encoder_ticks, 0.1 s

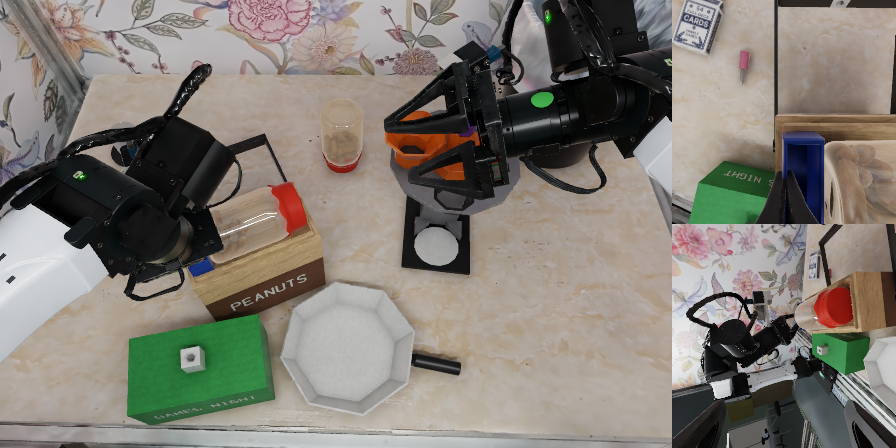R joints 15 96 99 -60 -65 37, 312 -60 332, -1 94 -35, 1 -35 -94, 88. L joints -30 82 75 -68 -20 -52, 279 212 186, 39 19 -90, 43 -90 -1, 3. Camera 3 -1 710, 51 3 -86, 3 -100 -2
2222,3139,3175,1371,1310,2464,88,1710,2979,2902,1270,1817,1457,3

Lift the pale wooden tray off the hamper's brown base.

2222,3139,3175,1371,1310,2464,88,1711,2982,2929,1248,1819,1460,0
